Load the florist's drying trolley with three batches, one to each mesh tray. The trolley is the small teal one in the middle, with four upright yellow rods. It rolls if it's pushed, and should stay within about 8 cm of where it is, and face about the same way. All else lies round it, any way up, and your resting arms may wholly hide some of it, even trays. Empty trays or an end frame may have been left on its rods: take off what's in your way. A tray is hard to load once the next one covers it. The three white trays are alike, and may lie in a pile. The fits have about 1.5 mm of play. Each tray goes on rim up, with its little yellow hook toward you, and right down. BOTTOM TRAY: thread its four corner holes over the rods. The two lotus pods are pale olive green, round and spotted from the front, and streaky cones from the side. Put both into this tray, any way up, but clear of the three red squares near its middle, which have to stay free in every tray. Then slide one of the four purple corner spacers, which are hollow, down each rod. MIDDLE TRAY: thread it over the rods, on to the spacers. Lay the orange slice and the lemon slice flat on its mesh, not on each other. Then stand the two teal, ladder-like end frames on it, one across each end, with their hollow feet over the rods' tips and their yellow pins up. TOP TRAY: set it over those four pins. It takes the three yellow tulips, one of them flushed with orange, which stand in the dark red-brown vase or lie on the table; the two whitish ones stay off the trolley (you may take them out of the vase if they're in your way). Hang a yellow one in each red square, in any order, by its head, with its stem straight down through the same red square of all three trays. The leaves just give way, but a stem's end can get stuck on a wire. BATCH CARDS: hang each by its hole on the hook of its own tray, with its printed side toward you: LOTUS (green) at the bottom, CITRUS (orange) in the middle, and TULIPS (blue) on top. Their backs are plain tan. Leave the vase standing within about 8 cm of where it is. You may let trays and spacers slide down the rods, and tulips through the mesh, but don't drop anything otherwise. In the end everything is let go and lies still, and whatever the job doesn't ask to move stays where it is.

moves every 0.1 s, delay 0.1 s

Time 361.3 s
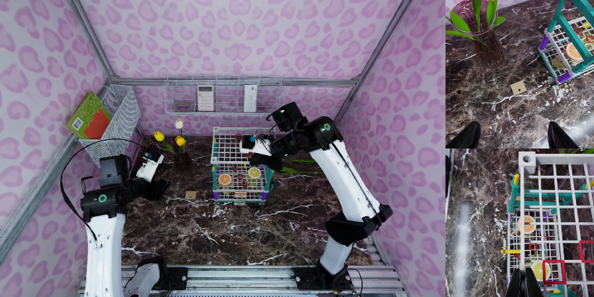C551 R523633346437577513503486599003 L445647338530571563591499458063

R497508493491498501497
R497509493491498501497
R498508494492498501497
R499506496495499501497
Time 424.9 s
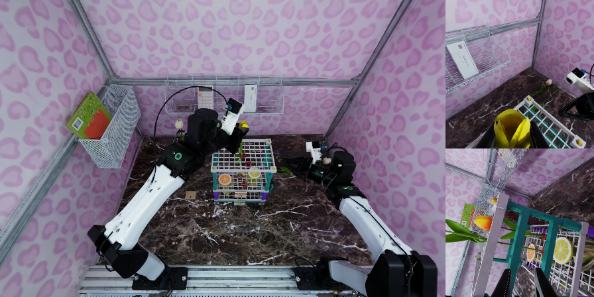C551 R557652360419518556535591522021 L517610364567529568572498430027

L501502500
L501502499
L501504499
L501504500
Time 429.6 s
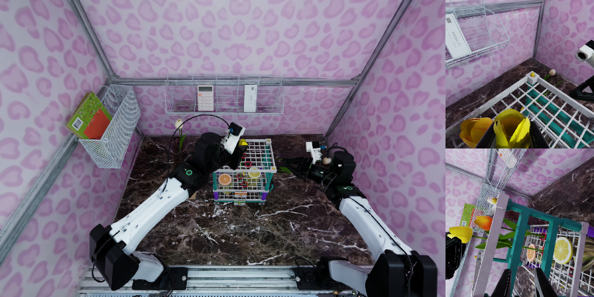C551 R557652360419518556535591522021 L518631364567529568571499430027

L501508500
L501504500
L501503500
L500503500500500499500
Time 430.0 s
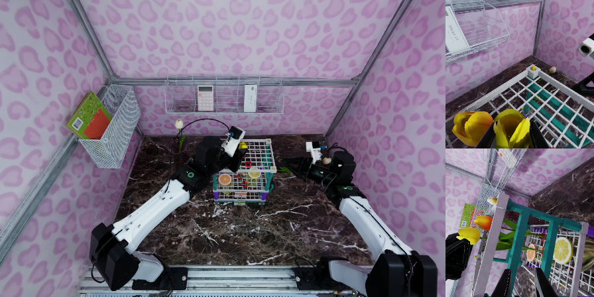C551 R557652360419518556535591522021 L518635364567530568571499430027

L500504500
L500505500499500500500
L500506500
L500504500
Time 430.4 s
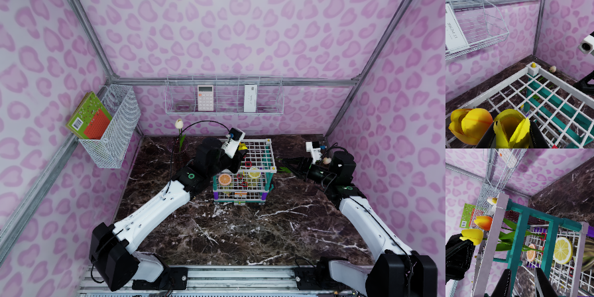C551 R557652360419518556535591522021 L518637364567530568571499430027

L500502500
hold
hold
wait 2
R503504507502500495505 L500500500500500500518
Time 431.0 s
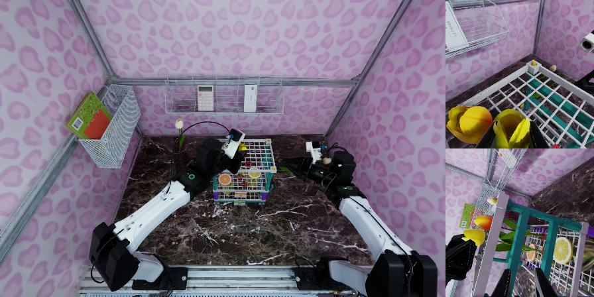C551 R557652360419518556535591522021 L518638364567530568571499430027

R505508513504501489505 L500500500500500500518
R509513523507501483506 L500500500500499500511
R512516528509502478500
R514519531509501476500 L496500496499500501500
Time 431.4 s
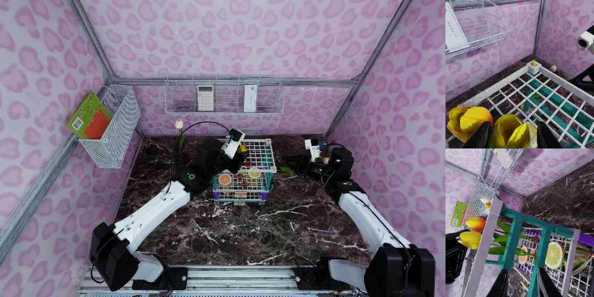C551 R558653364421523557543586526028 L518638364567530568571499430044

R515520531509500475500 L492500493
R516520530508498474500 L484499486498500501500
R516522528508497474500 L479500480497500502500
R516523525507496474500 L475494478498499500505
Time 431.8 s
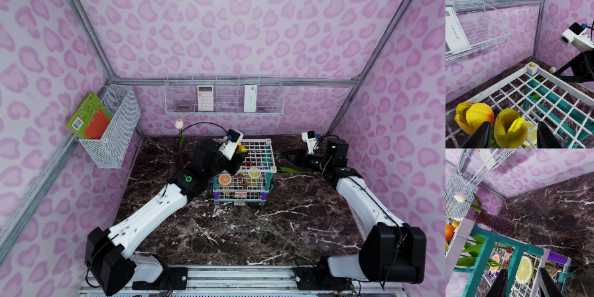C551 R562658374427535559561572534028 L516635361567528568572499430044

R516526522506494474500 L473489480499498499505
R517527520505493474500 L479486482499496499509
R517527519504492474500 L486485483498495499507
R516527515503491476500 L497485480497496501505
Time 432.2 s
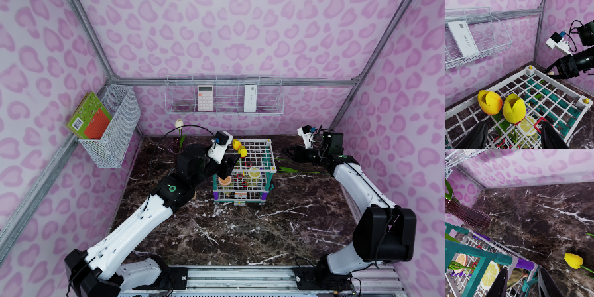C551 R566663382433547558574552543028 L508627354567523571573499432052

R515527512502490477500 L505481476497497502500
R512523507500492482500 L506481480498497502500
R512522505500491483500 L503478479499497501500
R512522505499491483500 L501479478499496502500
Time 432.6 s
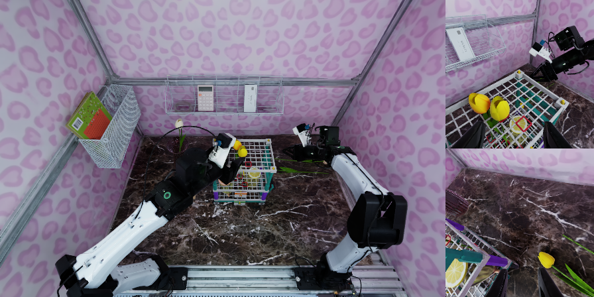C551 R569669387439558554579535551028 L510621346567523571573499431055

R511520505499491485500 L502479478499497502500
R511522504499491485500 L500476475499497501500
R512524502498490485500 L497477474498496501500
R511522502498490486500 L496480476498496501500
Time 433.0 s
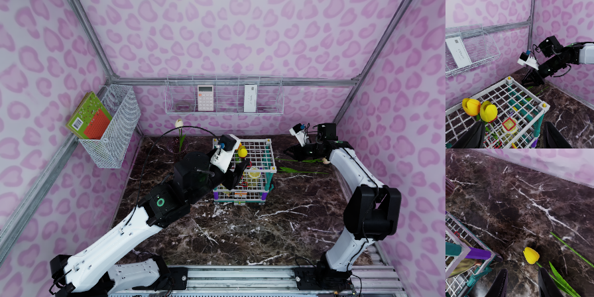C551 R572673390443565550578522559028 L513612337568521571572500431055

R512522502498489486500 L492480475497496500500
R512523500497488485500 L489481474496496500500
R511522499497489487500 L489483475496496500500
R511523498496488487500 L486482474495497498500
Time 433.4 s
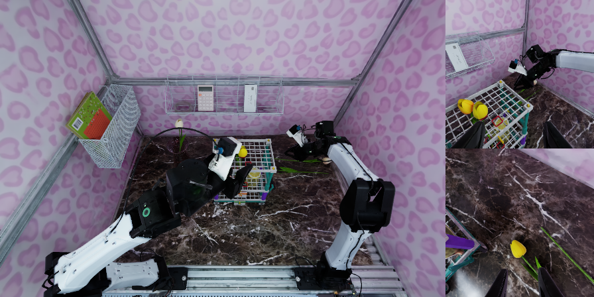C551 R575678392448572545573511567028 L513603327569519570572498430055

R511525496495487487500 L484484474494497497500
R511523497495488488500 L485487477494498497500
R512525495495486487500 L486485477495500496500
R513527493494483486500 L487483478496501496500
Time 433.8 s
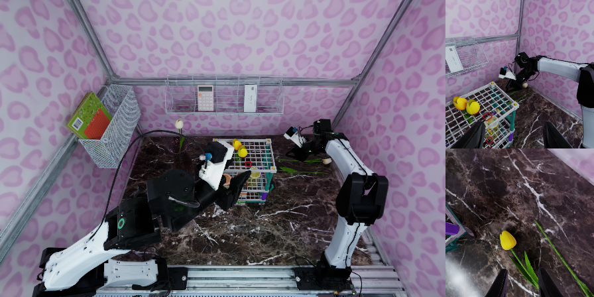C551 R577683394452578539566503575028 L509595317571516568570491429055

R514528492494481485500 L491490486497501498500
R514530490493479485500 L494497495
R514531486492478486500 L498506502498498503500
R514530485491478487500 L501507503498498504500
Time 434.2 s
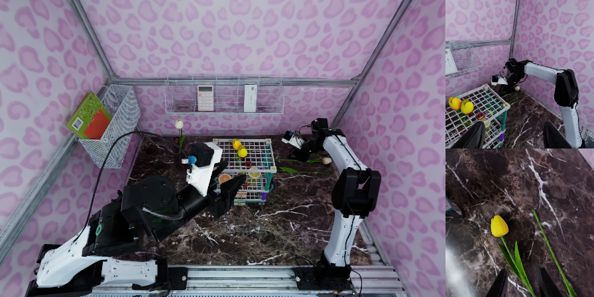C551 R580689395457585531551495586028 L506590311574513566567486428055

R514529483491477488500 L502507502498498504500
R514528482490477488500 L502506503498498503500
R513528481490477489500 L502505502499499503500
R512527480489477490500 L502504501
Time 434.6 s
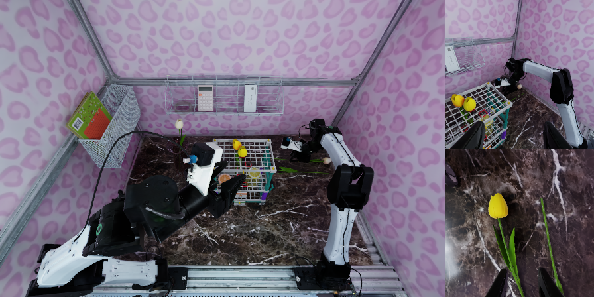C551 R584695395463591520530491595028 L506591312572515567569486429055

R511527483490480492500
R509526485491483494500
R506520486492489496500
R503518486492493498500
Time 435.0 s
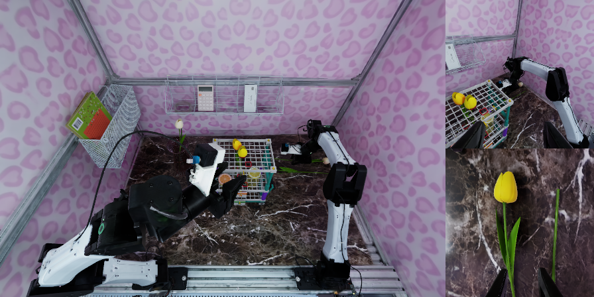C551 R587701394468594512511492599028 L507592312572516567569487429055

R501516488493496499500
R499517489493497500500
R498518489493498500500
R497520488492498500500
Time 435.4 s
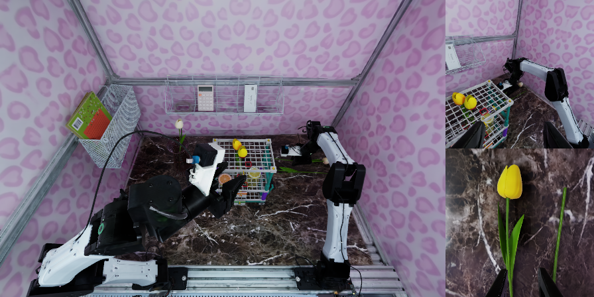C551 R587702394469594511507491599028 L507592312572516567569487429055

R497522486491499500500
R497523484490499500500
R497522483490499500500
R497519484491499501500
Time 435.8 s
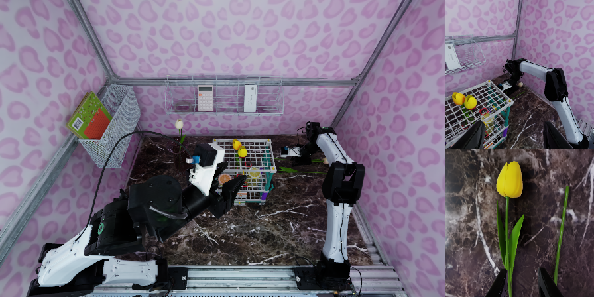C551 R587704394469595510506492599028 L507592312572516567569487429055

R497516486491499501500
R496514486492499501500
R497513487492499501500
R497512487492499501500
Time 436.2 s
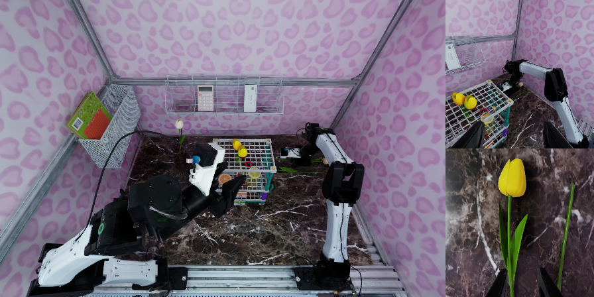C551 R587706393469595509506493600028 L507592312572516567569487429055

R497511487492500501500
R497508489494500501500
R497503492496500500500
R498500496
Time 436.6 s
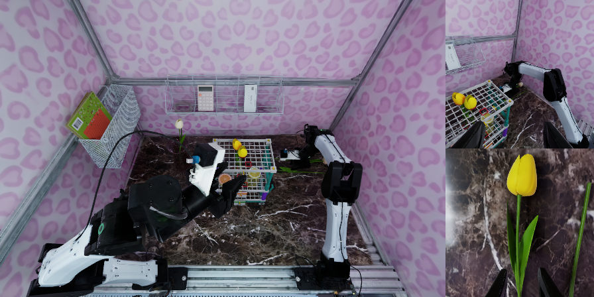C551 R587709391469595503506498600028 L507592312572516567569487429055

R499498498
hold
R501499501
R501498502
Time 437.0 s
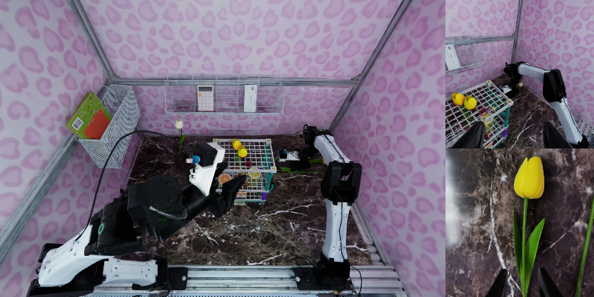C551 R586709390469595501505500600028 L507592312572516567569487429055

R501498502
R501498502
R501499502
R501499502
R501499502
R501499502
R501498502
R501498502
R500499502
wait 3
R499504503501501500500
R497508504502502499500
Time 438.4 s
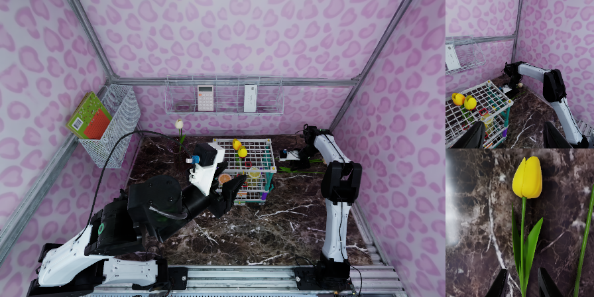C551 R587709390469595502506500600028 L507592312572516567569487429055

R494514505502502498500
R492519503
R492514502
R494514501
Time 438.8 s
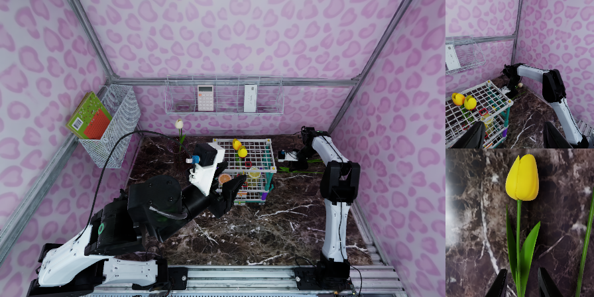C551 R585712391470595504507498600028 L507592312572516567569487429055

R495514499499501499500
R496515497
R496512497
R496514496
